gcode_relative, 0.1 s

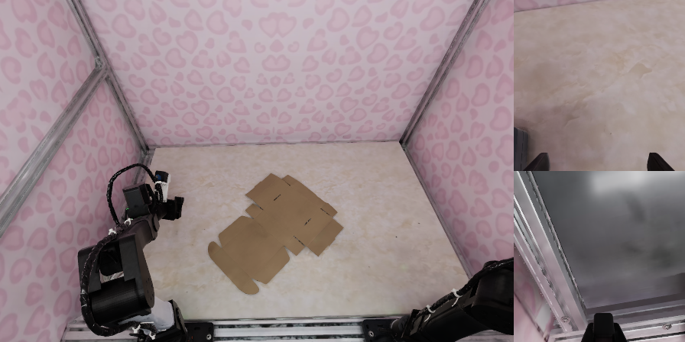R -159 -506 95, 3 -1 -100, 22 98 0, 11. L 391 366 110, 80 -13 -59, -18 -98 -2, 69. Camera -131 72 866, 64 1 -76, -1 -100 -2

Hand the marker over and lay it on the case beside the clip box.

T1 G91 G1 X27.6 Y3.1 Z2.1 A0.2 B-0.2 C5.2 S0.1
T2 G91 G1 X-10.3 Y-27.3 Z1.8 A0.3 B0.0 C-2.8 S69.0
